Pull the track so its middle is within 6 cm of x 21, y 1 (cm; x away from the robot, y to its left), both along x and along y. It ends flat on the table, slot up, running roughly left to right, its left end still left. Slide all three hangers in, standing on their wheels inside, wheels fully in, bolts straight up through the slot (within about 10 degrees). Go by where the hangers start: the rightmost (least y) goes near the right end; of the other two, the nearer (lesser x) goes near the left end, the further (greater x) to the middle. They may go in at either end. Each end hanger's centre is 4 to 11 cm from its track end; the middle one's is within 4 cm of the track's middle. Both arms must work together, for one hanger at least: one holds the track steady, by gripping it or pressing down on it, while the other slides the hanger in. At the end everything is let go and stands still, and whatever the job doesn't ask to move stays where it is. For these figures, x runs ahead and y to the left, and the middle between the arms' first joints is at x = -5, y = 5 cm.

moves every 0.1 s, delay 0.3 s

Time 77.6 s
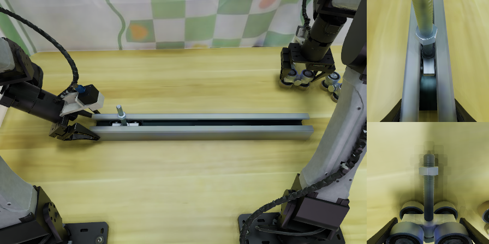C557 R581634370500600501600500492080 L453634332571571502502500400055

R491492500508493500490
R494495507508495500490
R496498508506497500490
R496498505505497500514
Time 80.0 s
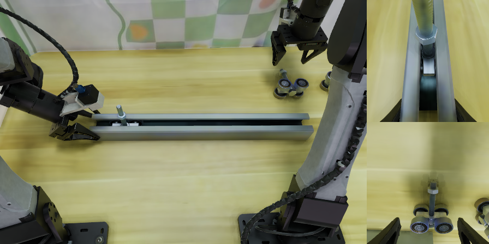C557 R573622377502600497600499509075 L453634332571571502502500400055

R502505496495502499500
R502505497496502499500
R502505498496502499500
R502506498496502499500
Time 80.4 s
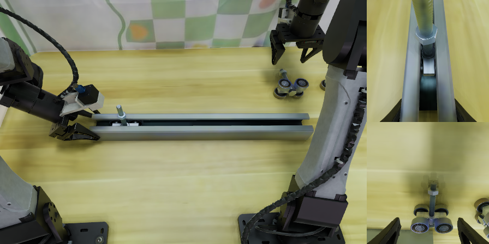C557 R573622377502600495600498509075 L453634332571571502502500400055

R502505498496502499500
R501503497497501499500
R501500498
hold
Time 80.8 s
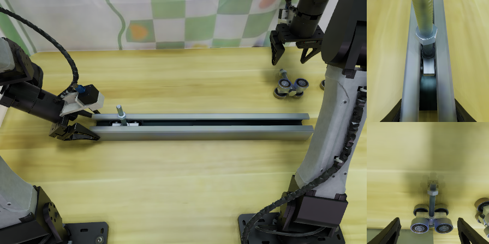C557 R573623376502600492600498508075 L453634332571571502502500400055

hold
hold
hold
hold
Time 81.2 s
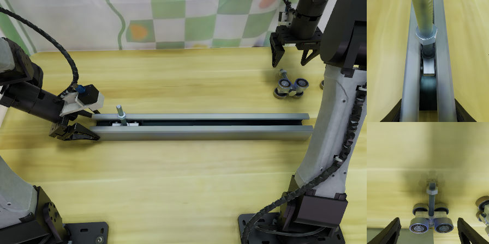C557 R573623376503599490600498507075 L453634332571571502502500400055

R502511505498501500493
R503520509497501501493
R504527511495501501486
R504527507494502501486
R504516503496502501486
R503510499498501501486
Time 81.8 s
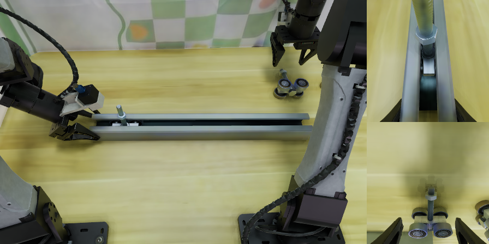C557 R574626378503599489600498507067 L453634332571571502502500400055

R503508497498501501486
R503510497498501501489
R503513497498501501494
R503515497
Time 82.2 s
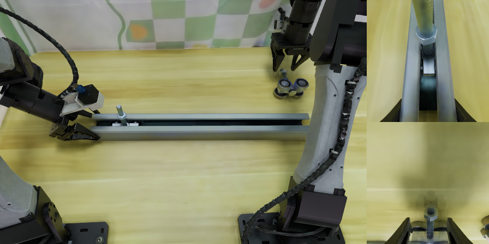C557 R574632380502599485600499507043 L453634332571571502502500400055

R503516497
R503517496497501501500
R503516496497501501500
R503513497
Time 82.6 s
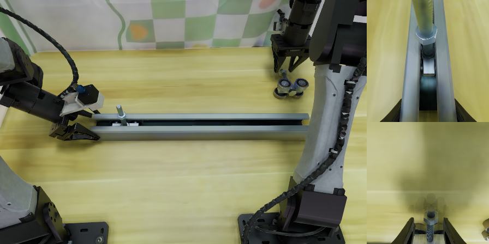C557 R574634380502599484600499507038 L453634332571571502502500400055

R503508498
R503505498
R503505499
R503505499
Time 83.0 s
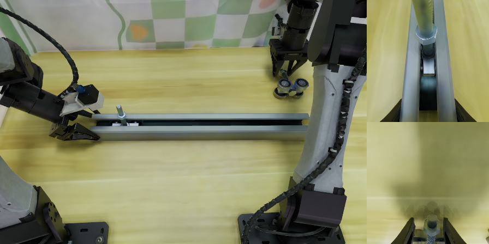C557 R574637379502598482600499507038 L453634332571571502502500400055

R503505498
R501505498
R501504497
R501503498
hold
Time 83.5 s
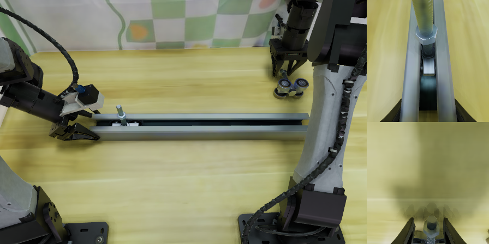C557 R574637379502598483600499507038 L453634332571570502502500400055

hold
hold
hold
hold
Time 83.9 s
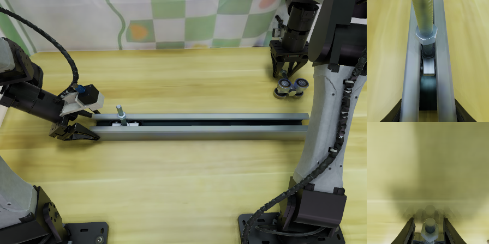C557 R574638379502598482600499506038 L453634332571570502502500400055

R500500500500500500495
R500500500500500500495
R500500500500500500494
R500500500500500500494
R500500500500500500494
R500500500500500500494
R500500500500500500494
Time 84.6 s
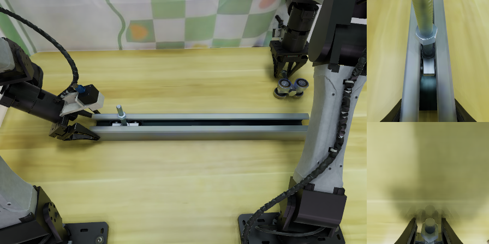C557 R574638379502598482600499506032 L453634332571570502502500400055

R500500500500500500494
R500500500500500500494
R500500500500500500494
R500500500500500500494
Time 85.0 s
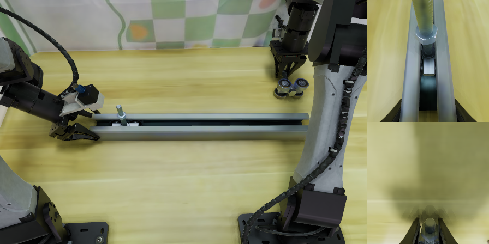C557 R574638379502598482600499506024 L453634332571570502502500400055

R500500500500500500494
R500500500500500500494
R500500500500500500495
R500500500500500500495
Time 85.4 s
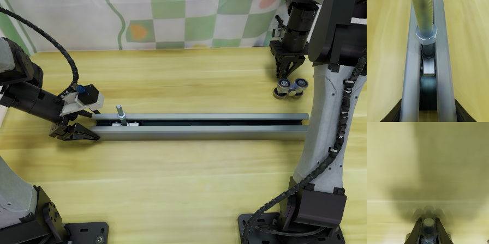C557 R574638379502598482600499506018 L453634332571570502502500400055

R500491496501500500507
R500482492
R501474488502500499500
R501465488504500499500
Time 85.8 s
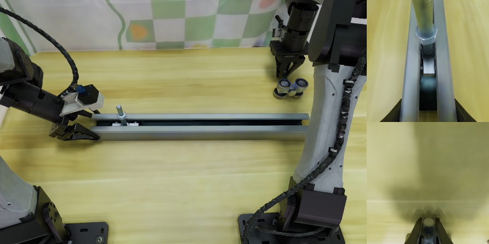C557 R574638379502598482600499506018 L453634332571570502502500400055

R501457487506500499500
R501449486507500499500
R502442485510500498500
R502441482511499498500
